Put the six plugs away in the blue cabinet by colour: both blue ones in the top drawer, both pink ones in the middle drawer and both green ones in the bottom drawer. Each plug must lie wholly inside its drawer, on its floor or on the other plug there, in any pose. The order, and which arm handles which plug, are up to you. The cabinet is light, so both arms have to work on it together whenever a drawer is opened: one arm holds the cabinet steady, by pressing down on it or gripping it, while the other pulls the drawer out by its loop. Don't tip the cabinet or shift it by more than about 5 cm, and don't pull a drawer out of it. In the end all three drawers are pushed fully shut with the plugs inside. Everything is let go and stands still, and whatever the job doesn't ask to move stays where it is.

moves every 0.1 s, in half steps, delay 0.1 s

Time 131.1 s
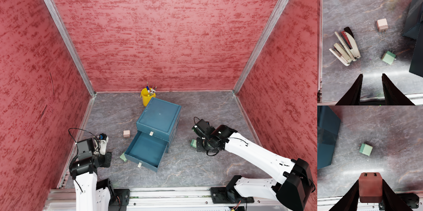C550 R558691335503596529600499496040 L434695326503585553600501492039

R447460489503486495490
R449462488503488495490
R446464487502484493490
R428460484503478495490
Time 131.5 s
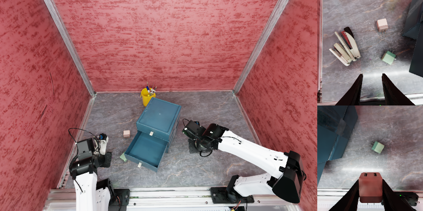C550 R547687333500596528600498508040 L434695326503585553600501492039

R447464489503484497490
R447466489503484495490
R442468488503480495490
R423464487503474495490
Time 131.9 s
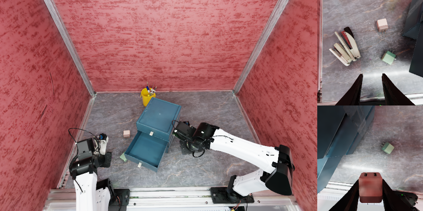C550 R536683331497596528598497519040 L434695326503585553600501492039

R441472490503480495490
R441474490503478495490
R438476489502474493490
R421474488503468495490
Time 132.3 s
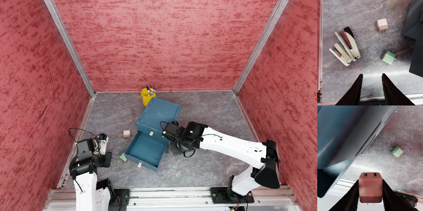C550 R525680329495596527595496530040 L434695326503585553600501492039

R436478490503472495490
R439482491503472495490
R435484490500470494490
R416484491501466496490
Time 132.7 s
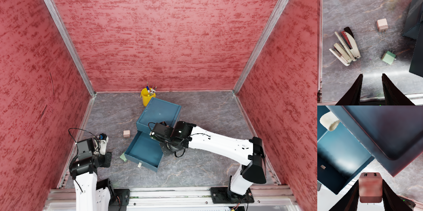C550 R513679329492596527590495543041 L434695326503585553600501492039

R435490490501470496490
R437496491501470496490
R433498493501466496490
R413498496501462498490
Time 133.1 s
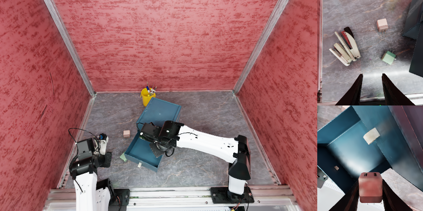C550 R502679329490596526583494555041 L434695326503585553600501492039

R438500493499470498490
R443510496499468498490
R442516500498466499490
R425520507499462502490
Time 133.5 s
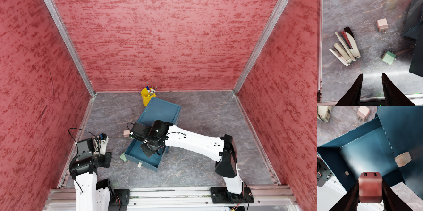C550 R491681330486596524574494567041 L434695326503585553600501492039

R425540516497462503490
R437550519497464505490
R446544522496470507490
R451532525499474511490
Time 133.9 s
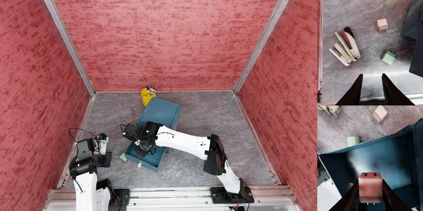C550 R481689331483597518562496579041 L434695326503585553600501492039

R459520518499480511490
R466518512500486508490
R473518506500490508490
R479522506500494506490
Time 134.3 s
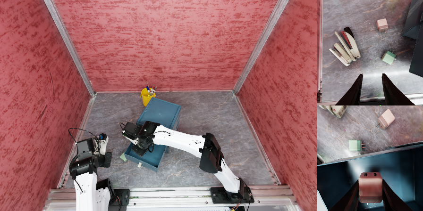C550 R477693334479596516555498583041 L434695326503585553600501492039

R483524505
R487524506
R487524506
R489526505500496500490
